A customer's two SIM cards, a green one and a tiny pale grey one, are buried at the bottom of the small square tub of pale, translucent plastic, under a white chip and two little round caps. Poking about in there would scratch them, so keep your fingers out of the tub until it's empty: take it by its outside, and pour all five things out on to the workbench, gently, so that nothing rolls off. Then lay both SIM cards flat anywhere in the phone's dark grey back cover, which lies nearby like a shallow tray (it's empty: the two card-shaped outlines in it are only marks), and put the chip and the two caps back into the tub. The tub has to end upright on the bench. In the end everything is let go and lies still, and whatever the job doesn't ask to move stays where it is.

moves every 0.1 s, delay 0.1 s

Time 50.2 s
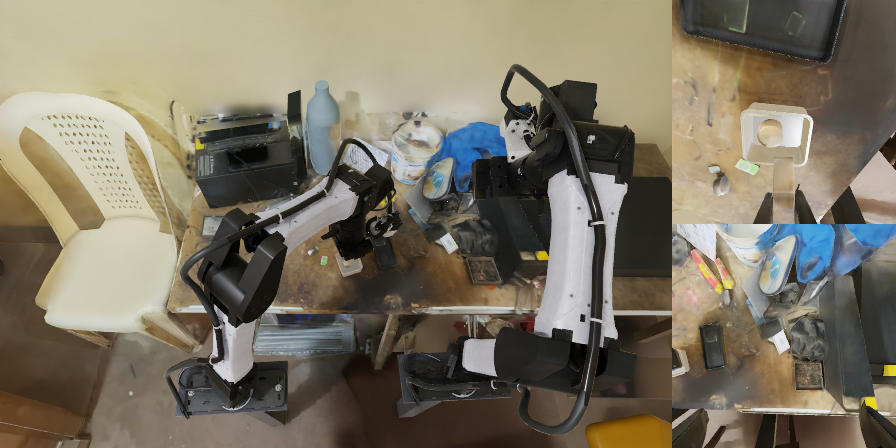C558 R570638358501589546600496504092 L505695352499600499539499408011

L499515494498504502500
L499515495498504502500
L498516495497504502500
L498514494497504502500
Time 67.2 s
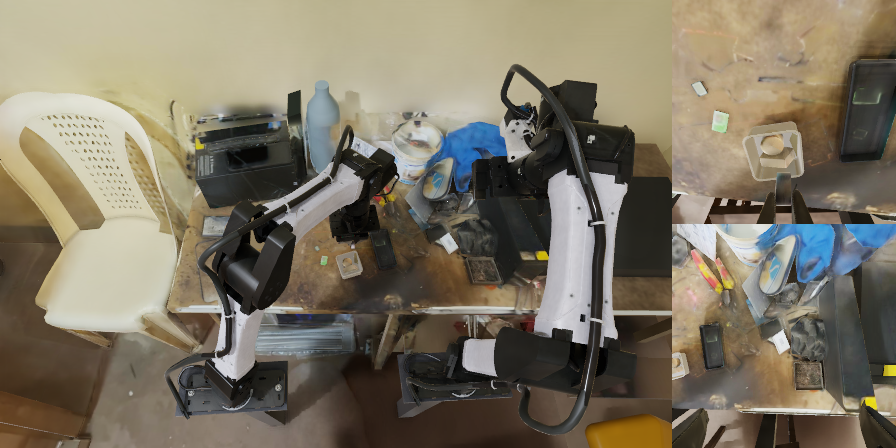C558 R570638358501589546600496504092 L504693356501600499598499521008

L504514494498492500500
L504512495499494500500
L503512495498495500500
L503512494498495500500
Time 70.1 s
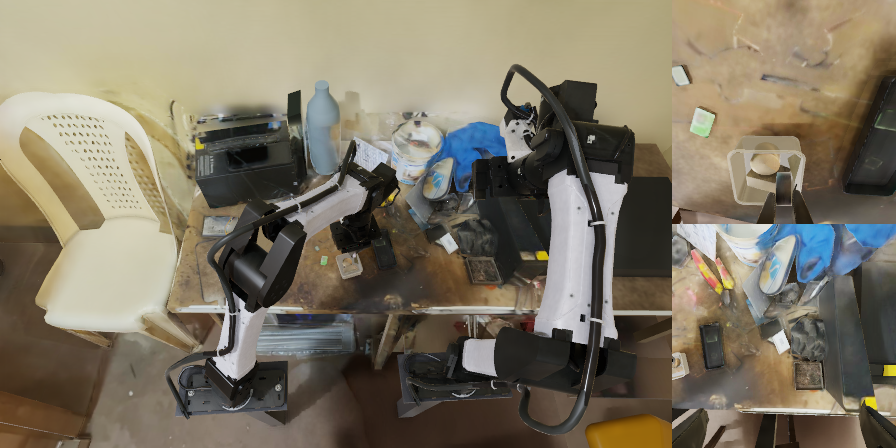C558 R570638358501589546600496504092 L504701355500600498595501533008

L501503500
L501506500
L501506499
L500508498498500501500
L500508499
L500507500
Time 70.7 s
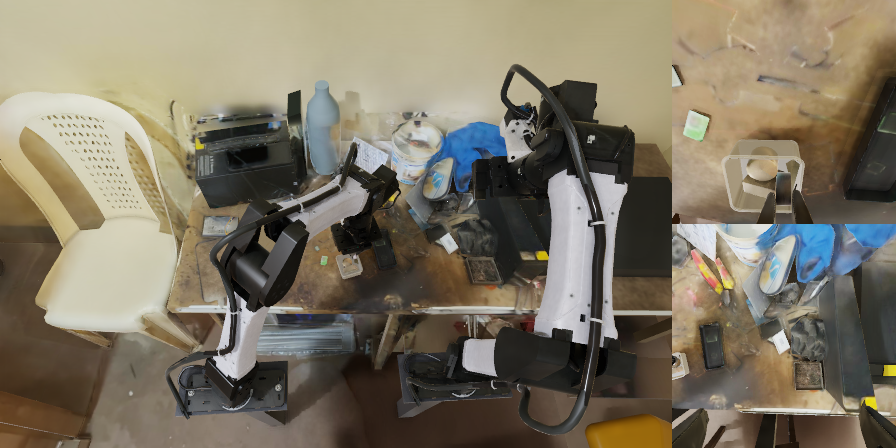C558 R570638358501589546600496504092 L505704354499600496595502533008

L499506500499500501500
L498506499498500501500
L498506499
L498506500498500501500
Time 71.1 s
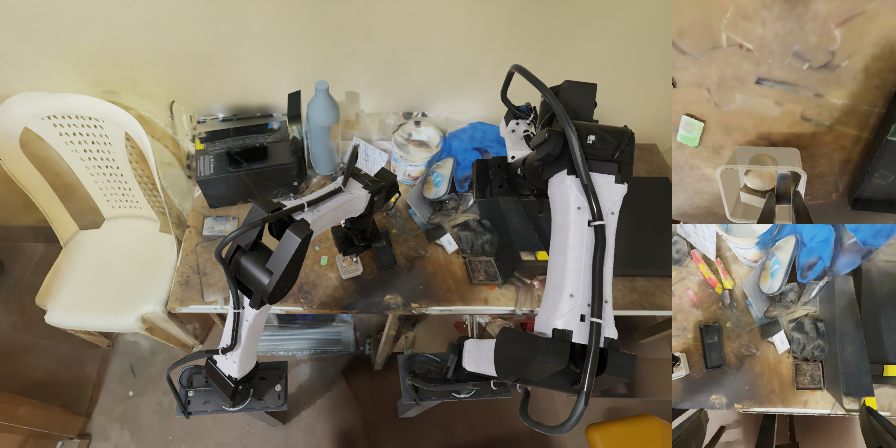C558 R570638358501589546600496504092 L505706354498600495594503533008

L498507501
L498505501
L498503501
L498501501
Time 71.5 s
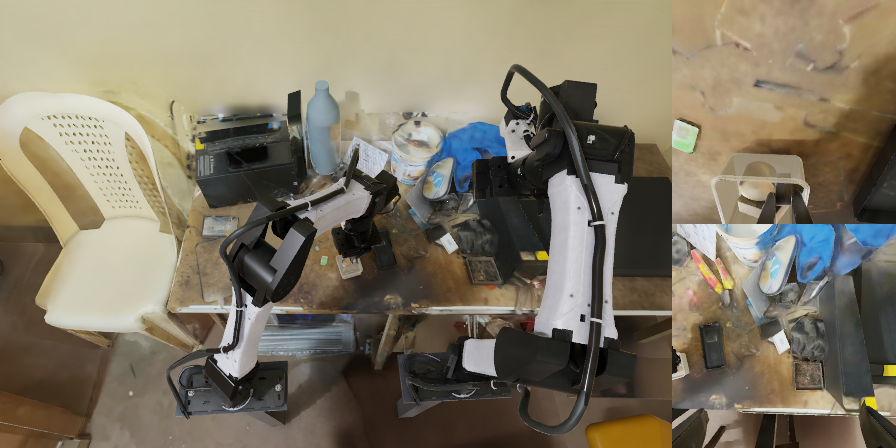C558 R570638358501589546600496504092 L505707354498600494594504533008

L498500501
L498500501
L498500501
L498500501
L498500501
L498500501
L498500501
hold
L499500500500500501514
L499500500500501501505
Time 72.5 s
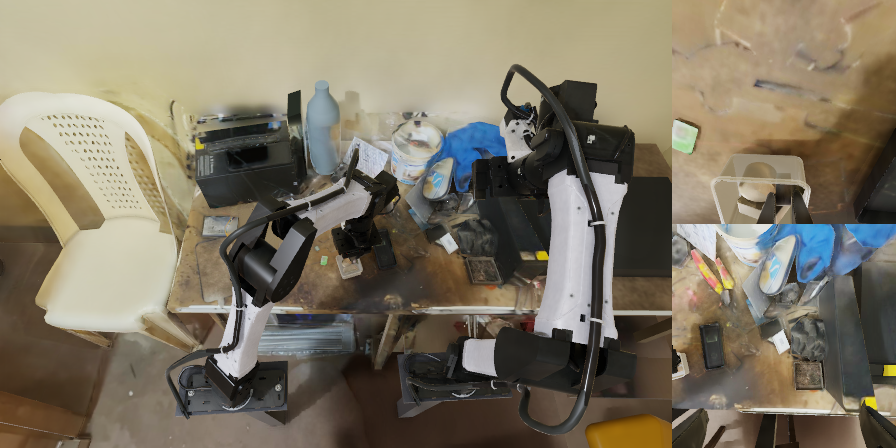C558 R570638358501589546600496504092 L504708354498600494594504533014

L499500501
hold
hold
hold
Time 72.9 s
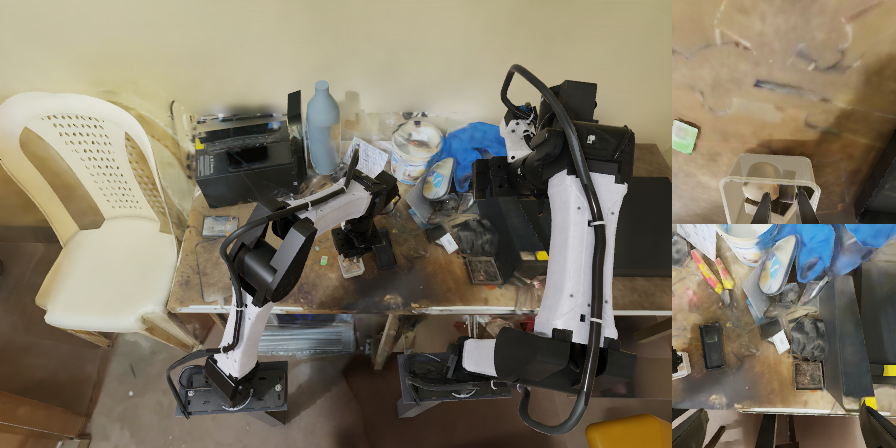C558 R570638358501589546600496504092 L504708354497600493595505532014

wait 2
L501498501
L501498501
L501498502
L501498502
L501498502
L501498502
L501498502
L501498502
L501498501
L501498501
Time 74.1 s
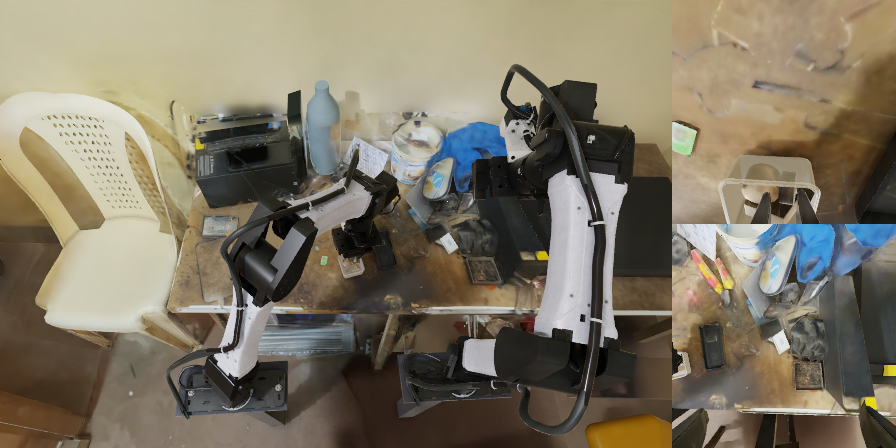C558 R570638358501589546600496504092 L505708354498600494595504532014

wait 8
L502487503
L504474506
L499461509501498499500
L491456510502497499500
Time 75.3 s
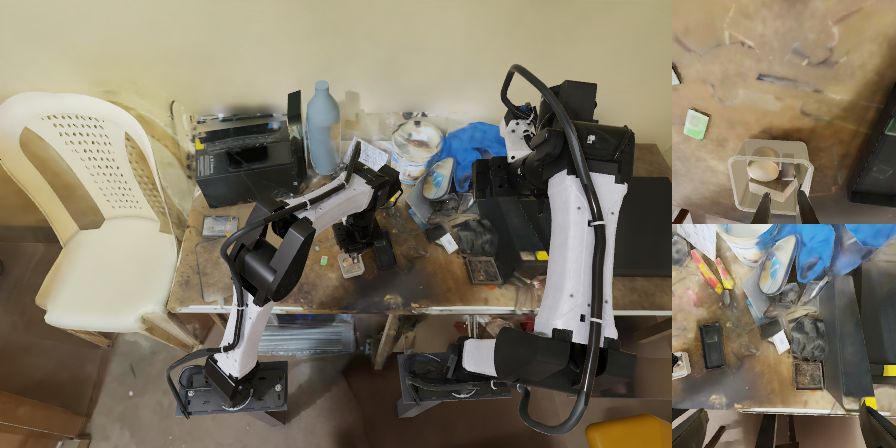C558 R570638358501589546600496504092 L505700355497600493595505532014

L476472512502496499515
L466486517503495498515
L462493515503496498507
L459498512503497498511
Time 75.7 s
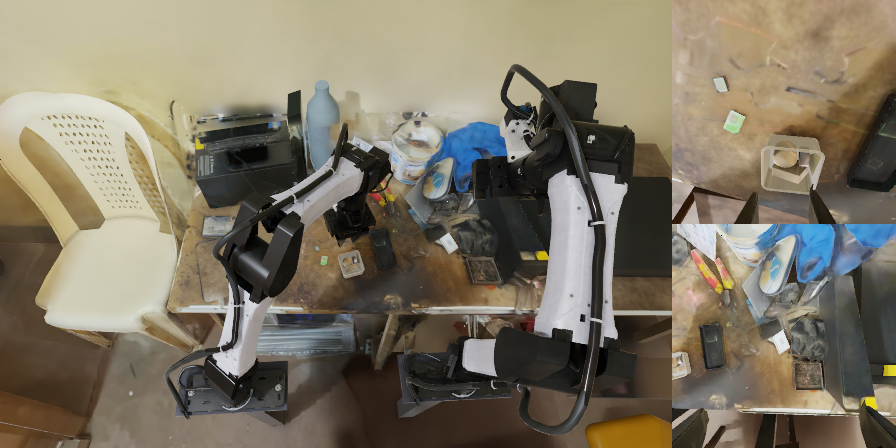C558 R570638358501589546600496504092 L496696359496599491593507537028

L460501512504498498511
L464502509504498498505
L472509506504499499500
L480514503504500499500
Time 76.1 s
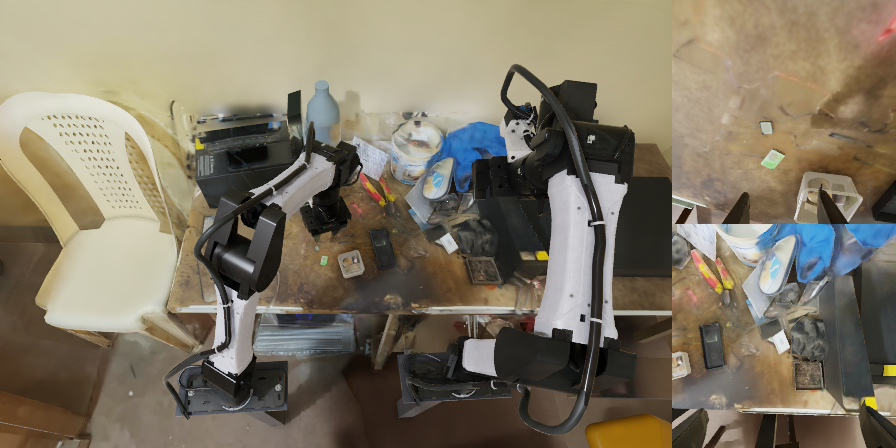C558 R570638358501589546600496504092 L486700363499600493591504541038

L486510500
L490509499
L493509500503499499500
L494510499503499499500
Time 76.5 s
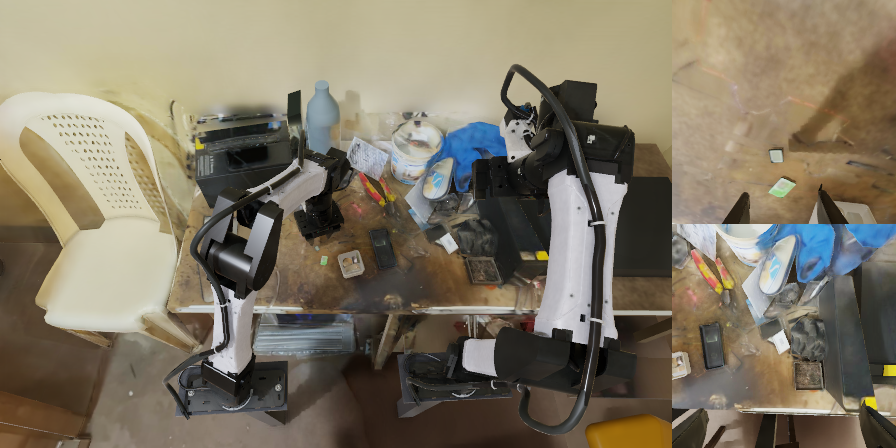C558 R570638358501589546600496504092 L484705364499600494592503540038

L494506498
L494504498
L495505499
L495506498
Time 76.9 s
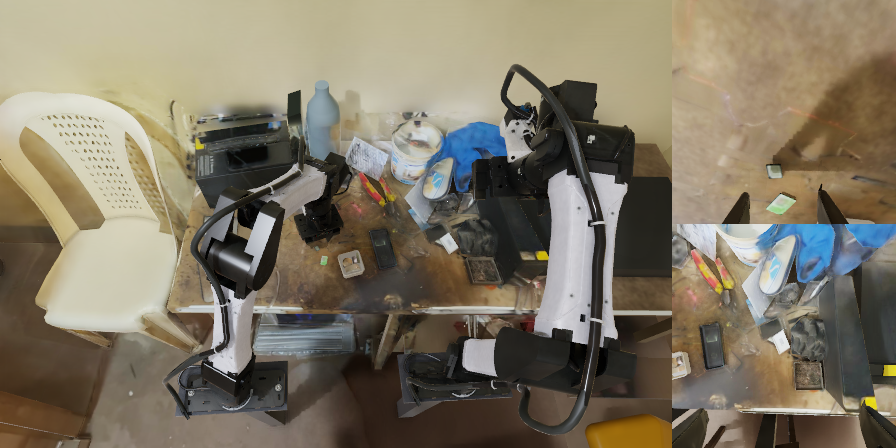C558 R570638358501589546600496504092 L484708364500600495591502540038

L495507498
L495508498
L494509498501498500500
L494507497
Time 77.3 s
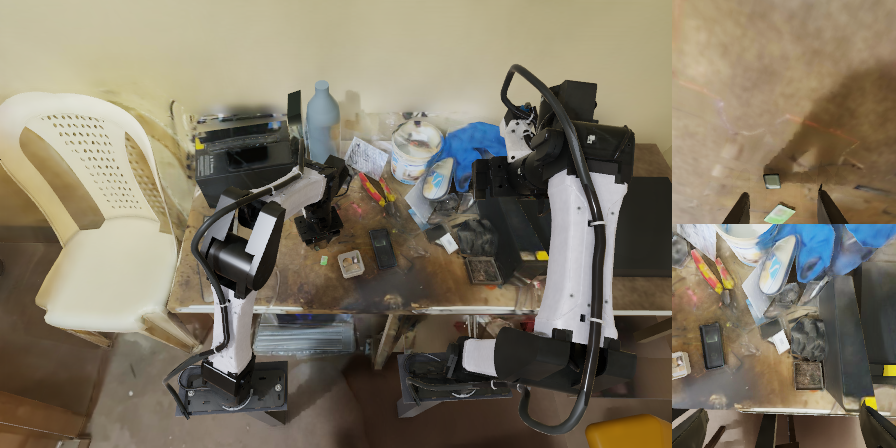C558 R570638358501589546600496504092 L484710364501600496592501540038

L494505497
L494503498
L495502498
L495502498
L495502498
L495502498
L495502498
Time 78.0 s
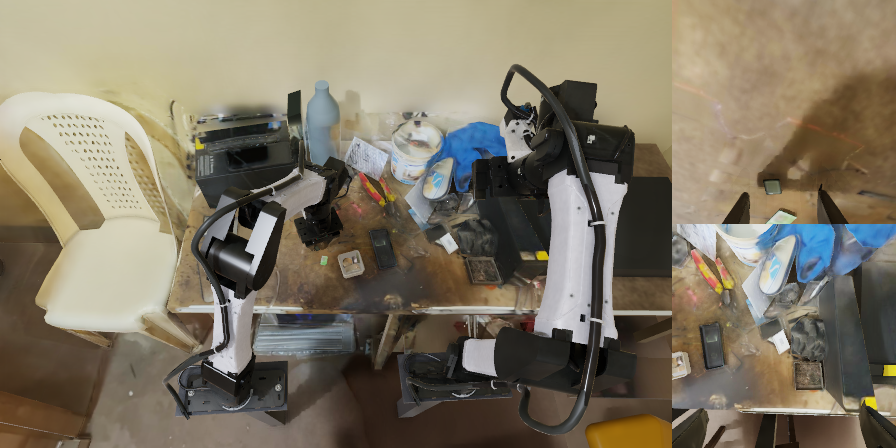C558 R570638358501589546600496504092 L484711364500600496591501540038

L495501499
L497499500
L498498501
L499497501
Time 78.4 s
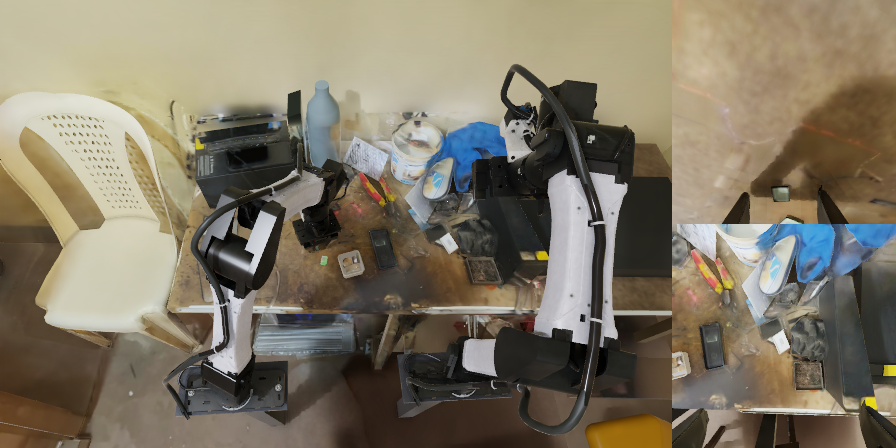C558 R570638358501589546600496504092 L482712363500600495591502542038

L499497501
L499497501
L499497501
L499497501
L499497501
L500497501
L500497501
L500497501
L500497501
L500496501
L500496501
L500496501
L500496501
L500499501
L500503501
L500504500500500500495
L500503499500500500495
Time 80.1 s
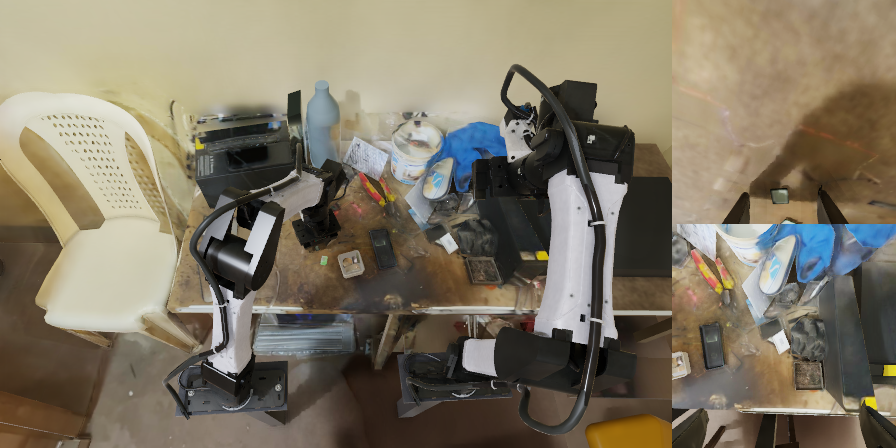C558 R570638358501589546600496504092 L482712364501600496591501542037

L500502499500500500494
L500502499500500500494
L499502499499500501494
L499501499499500501494
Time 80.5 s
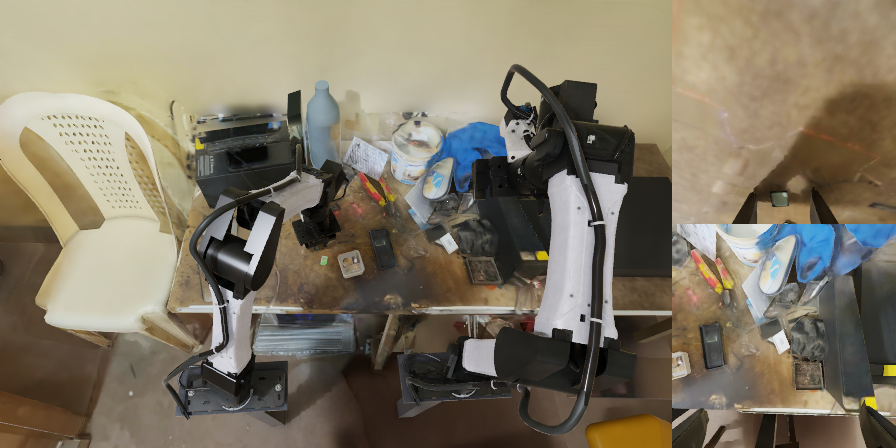C558 R570638358501589546600496504092 L482713364501600497591500542028

L500501499499500501494
L500501499499500501494
L499501499499500501494
L500502500499500501494
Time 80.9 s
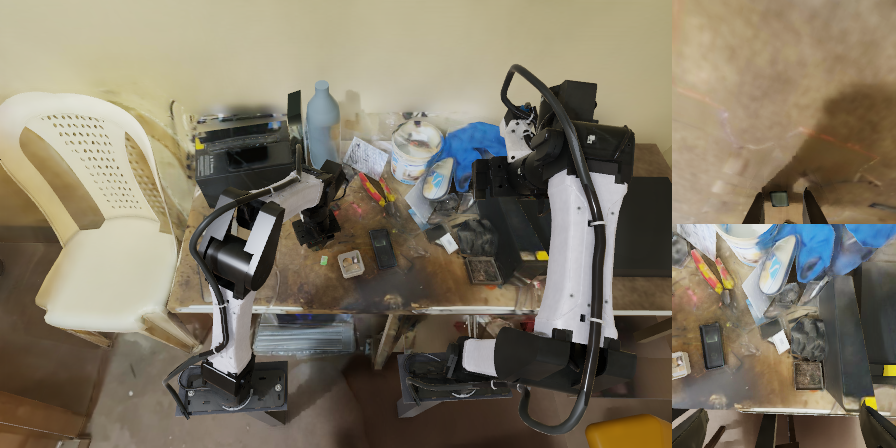C558 R570638358501589546600496504092 L482713364501600497591500542019

L500501500499501501494
L500501499499501501494
L500501500499501500495
L500501500500500500495
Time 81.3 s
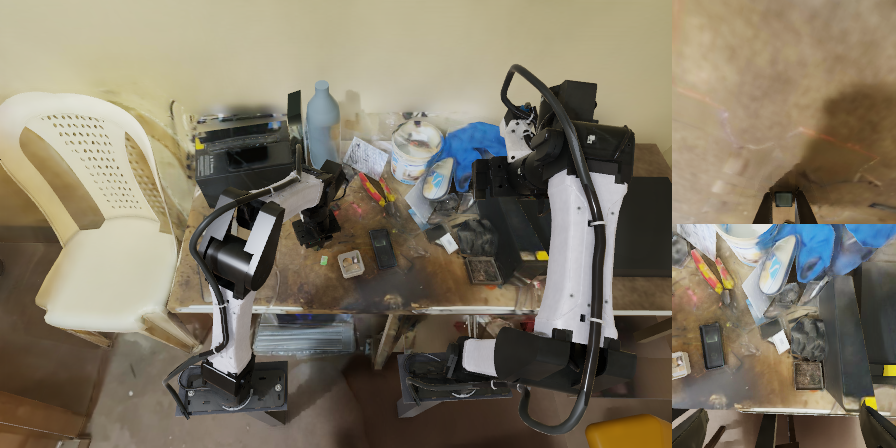C558 R570638358501589546600496504092 L482713364501600497591500542010

L500501500499500501495
L499502499499500501495
L500501499499501501495
L501485502499501500507
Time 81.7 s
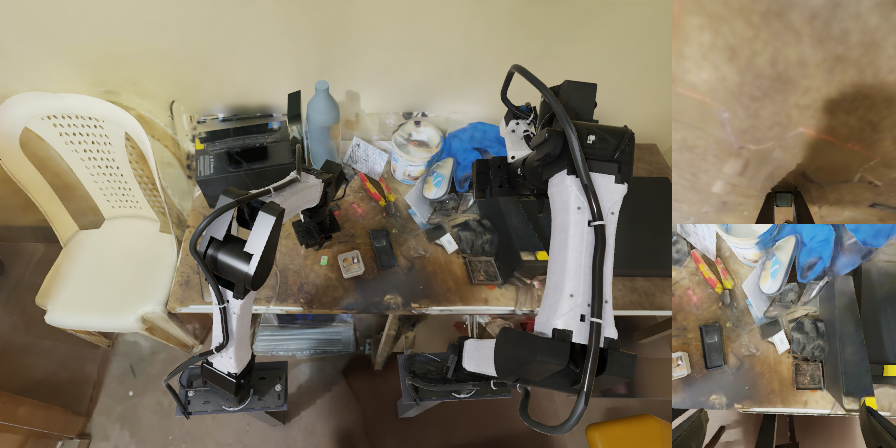C558 R570638358501589546600496504092 L482713364501600497591500542010

L502469506
L510450510
L518439511504501498500
L531456506505501498500
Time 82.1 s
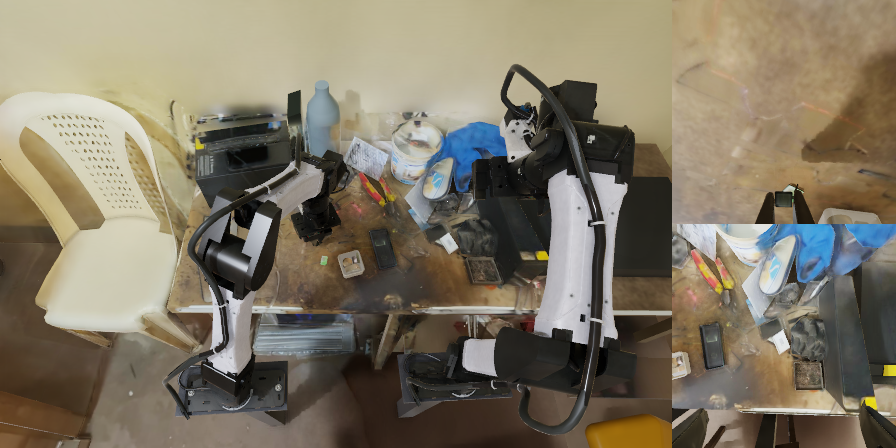C558 R570638358501589546600496504092 L482701364499600493590504543010

L543476503505501498500
L549492496
L549501494
L547510494
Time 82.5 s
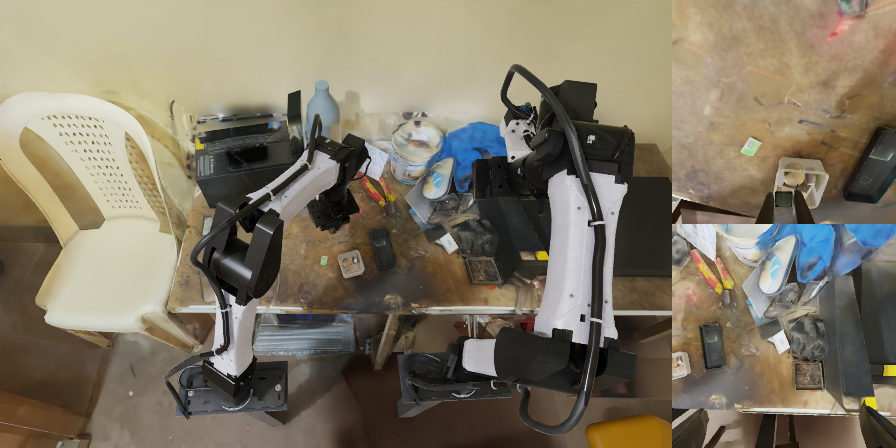C558 R570638358501589546600496504092 L496692364503600500591497541010

L547515493497498502500
L532513494497498502500
L533512495498498502500
L537511495497499502500
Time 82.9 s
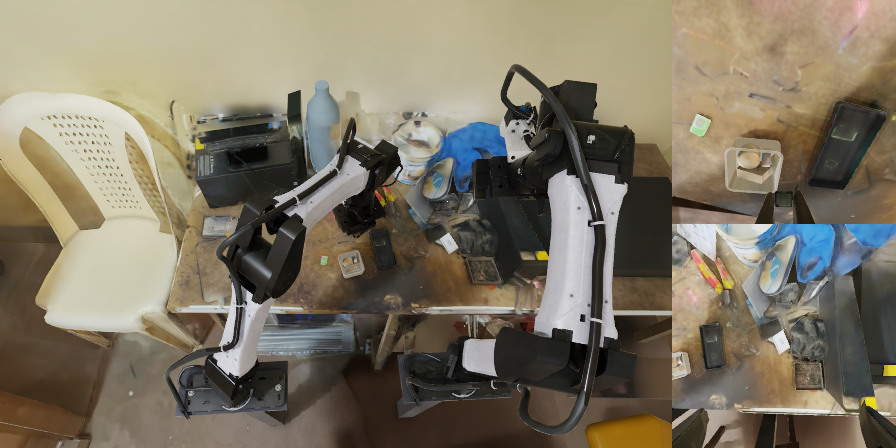C558 R570638358501589546600496504092 L508693362503600500591498542010

L545513495
L535514493497500502500
L530523493
L526528494
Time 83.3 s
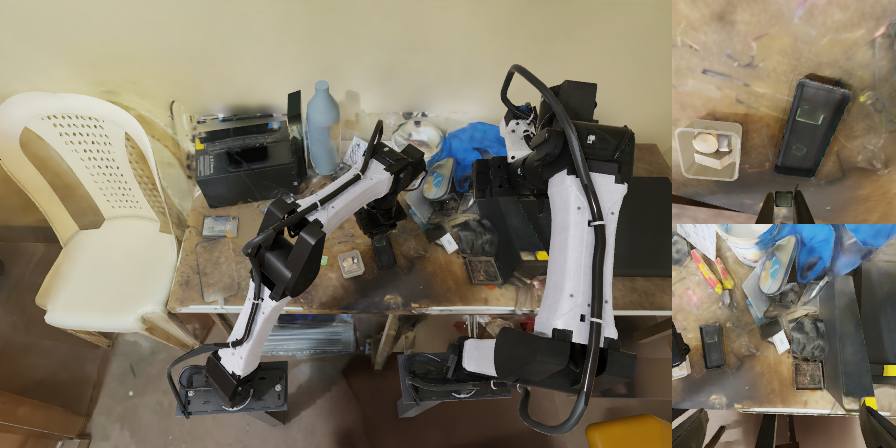C558 R570638358501589546600496504092 L519694361503600500591498542010

L522529495
L518532495498501501500
L513530498
L506531495498501502500
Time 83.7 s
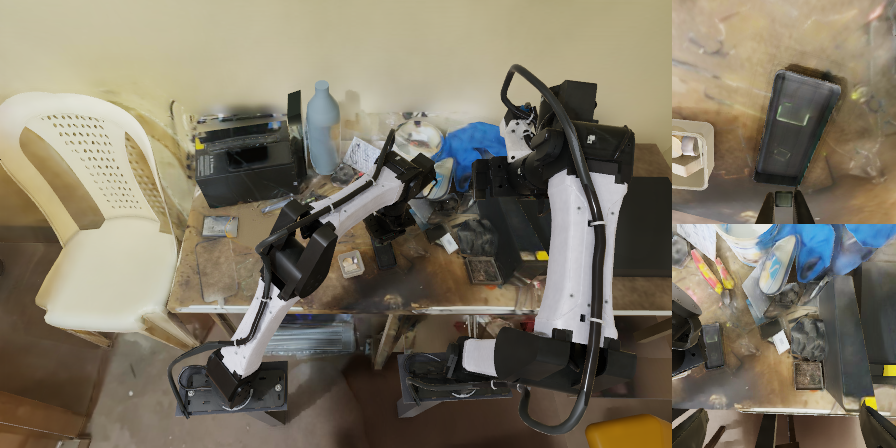C558 R570638358501589546600496504092 L524700361504600501590496543010

L502528492496501503500
L502526492496501503500
L503525493497502503500
L503526492496502503500
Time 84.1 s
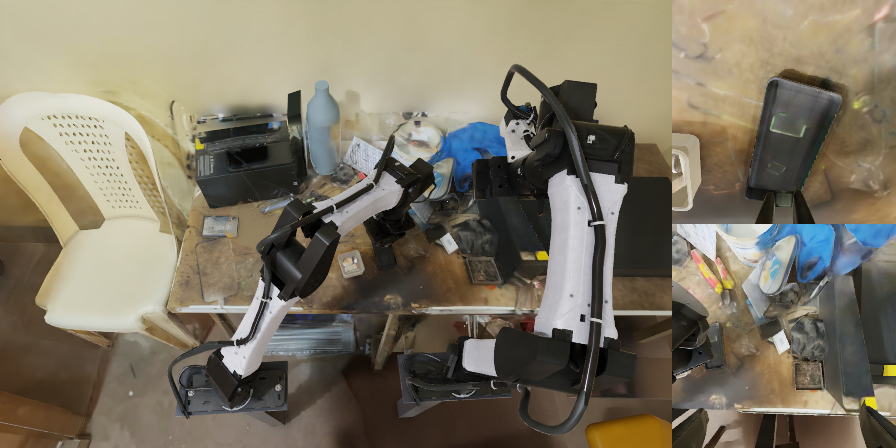C558 R570638358501589546600496504092 L524704361504600501590496543010

L502526492496502503500
L502527492496502503500
L502528492496502504500
L502525492496501504500
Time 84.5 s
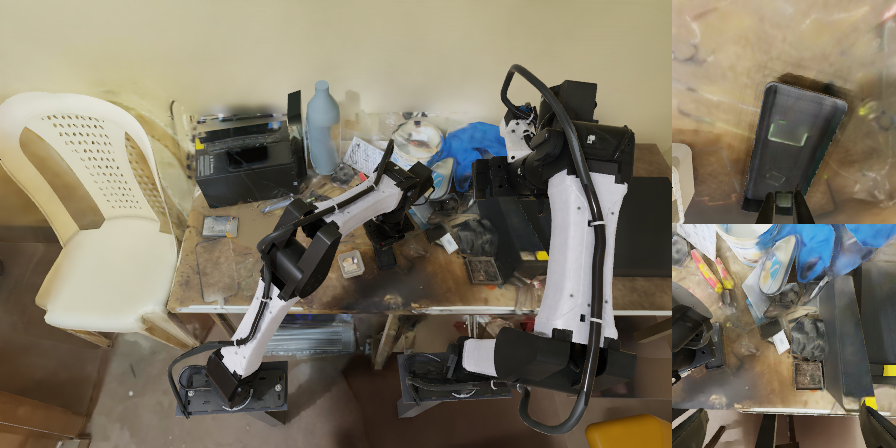C558 R570638358501589546600496504092 L524706361504600501590496543010

L502523492496501503500
L502522492496502503500
L502520492496502503500
L502519492496502503500
